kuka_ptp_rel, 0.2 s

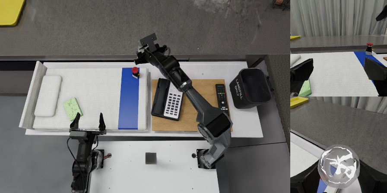R joints 36 107 -107 -7 36 10, 470 17 291, 72 43 -55, 50 -86 -1, 60. L joints -3 -2 4 -2 1 3, 190 280 192, 100 -4 3, -3 -100 -4, 99. Camera 13 -9 933, 34 3 -94, -1 -100 -4

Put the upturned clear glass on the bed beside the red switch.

R: PTP_REL {A1 3.72, A2 9.26, A3 -15.85, A4 1.70, A5 6.25, A6 -1.37}
R: GRIP(19.6)
